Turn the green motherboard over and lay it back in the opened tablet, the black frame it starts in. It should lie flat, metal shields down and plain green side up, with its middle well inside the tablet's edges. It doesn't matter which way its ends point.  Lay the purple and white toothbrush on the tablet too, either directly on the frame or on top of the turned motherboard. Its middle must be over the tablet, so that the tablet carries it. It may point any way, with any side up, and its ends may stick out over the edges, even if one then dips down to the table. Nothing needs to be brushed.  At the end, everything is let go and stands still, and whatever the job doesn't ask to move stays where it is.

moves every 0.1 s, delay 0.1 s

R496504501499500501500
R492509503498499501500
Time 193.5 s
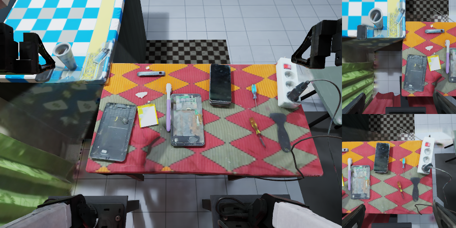C565 R569563313497588547600502501092 L432569308500590543600500500092

R483519506496499502500
R475525509495499503500
R476524508495500503500
R476525509495501503500
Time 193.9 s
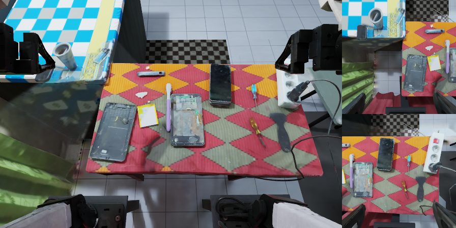C565 R563570314494591542600505504092 L432569308500590543600500500092

R475527510495501502500
R472530511494500503500
R479523508495501502500
R479523508495501502495
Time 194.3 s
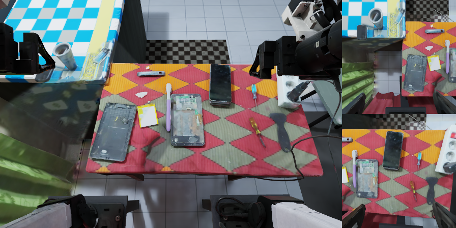C565 R555580317491593535600507506092 L432569308500590543600500500092

R476525509495501501495
R471530510494500501500
R478524508494501501500
R478524508495501501500
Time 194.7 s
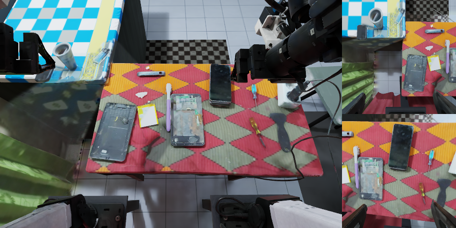C565 R547589320489595529599509507087 L432569308500590543600500500092

R476525509496501500500
R471530509494500500500
R478524507494501500500
R478524508495501500500
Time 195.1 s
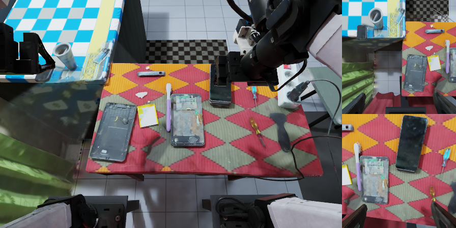C565 R539598322489597522599509508087 L432569308500590543600500500092

R475525509496500499500
R470531509494499499500
R477526506495500499500
R478525507495501498500
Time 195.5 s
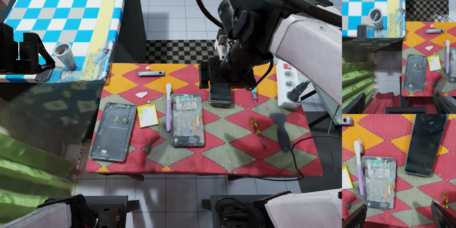C565 R531607325489598516599509509087 L432569308500590543600500500092

R475525509496500498500
R471528512496500498500
R475519513498500499500
R478511514500500499500
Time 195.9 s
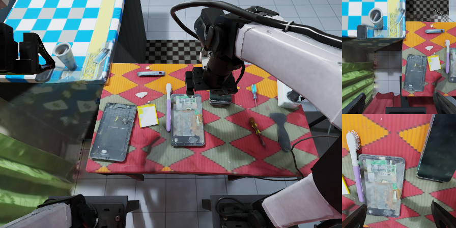C565 R524618325492600506599507510087 L432569308500590543600500500092

R478506517
R479506516502500500500
R481506514
R484504513502500500500
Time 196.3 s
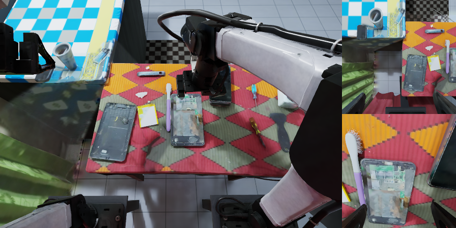C565 R519624327494600503599506510087 L432569308500590543600500500092

R485501513
R487498513503500500500
R487498513503500500500
R488499512503500500500
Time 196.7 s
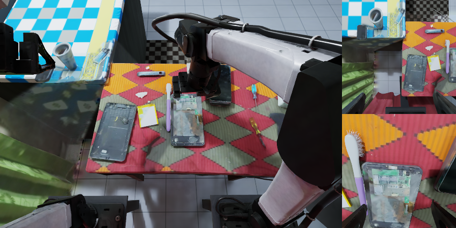C565 R517626328495600502599505511087 L432569308500590543600500500092

R488500510
R487500510
R488498511503500501500
R490496511503500501500
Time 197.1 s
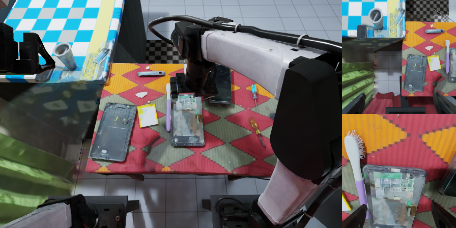C565 R515628328496600500599504511087 L432569308500590543600500500092

R491495511504500501500
R492494509504500501500
R492494509503500501500
R492495509503500501500
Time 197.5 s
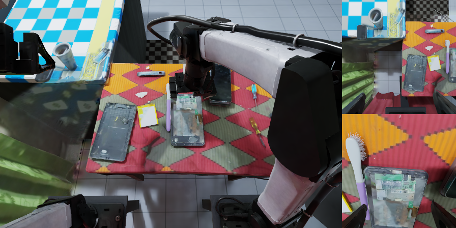C565 R515628329496600501599504511087 L432569308500590543600500500092

R494496507
R497499503
R498499502
R499499502
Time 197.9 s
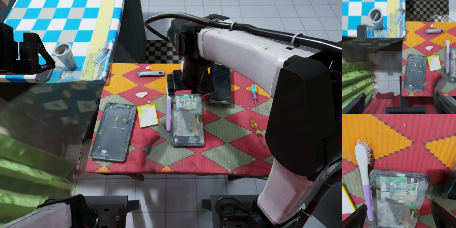C565 R513627330496600503599504511087 L432569308500590543600500500092

hold
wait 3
R500502500
R500504499
R500508498499500499500
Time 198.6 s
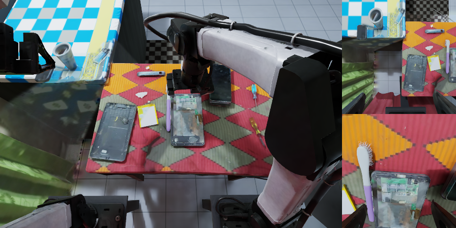C565 R513627331495600504599504511087 L432569308500590543600500500092

R500513495497500499500
R501519493495500498500
R501520492495500498500
R501516491496500498500
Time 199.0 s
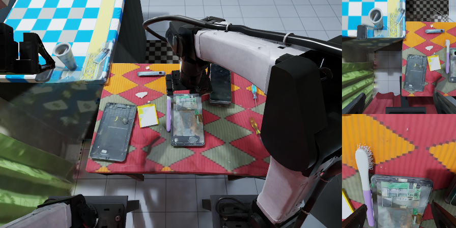C565 R512630332496600503599504511087 L432569308500590543600500500092

R502515490496500498500
R503515489495500498500
R505515489495501498500
R505516488494500497500
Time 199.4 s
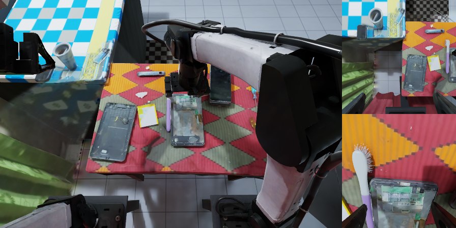C565 R511633332496600502599504511087 L432569308500590543600500500092

R505515488494500497500
R506515488494500497500
R505513489495500498500
R505510489496500498500
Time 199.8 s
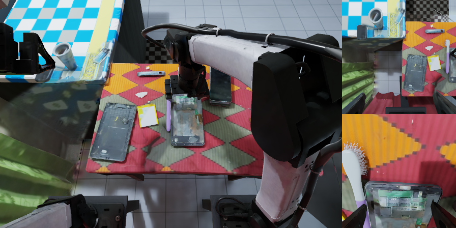C565 R512635331498600499599503510087 L432569308500590543600500500092

R505510489496500498500
R505510489496500498500
R505509489496500498500
R505509490496500498500
R505509490496500498500
R505507491497500499500
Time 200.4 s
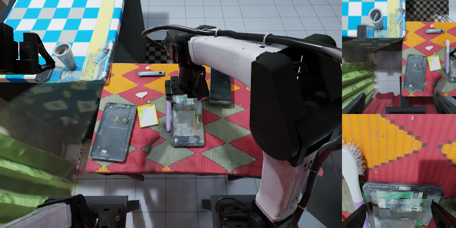C565 R512636331498600498599502510087 L432569308500590543600500500092

R503505493
R503504494
R503503494
R503503494
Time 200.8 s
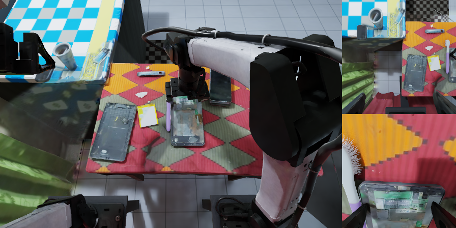C565 R512637330499600498599501511087 L432569308500590543600500500092

R503503494
R503503494
R502503494
R502503494
R503504494
R502504495
R502503495
R502503495
R502503495497500500466
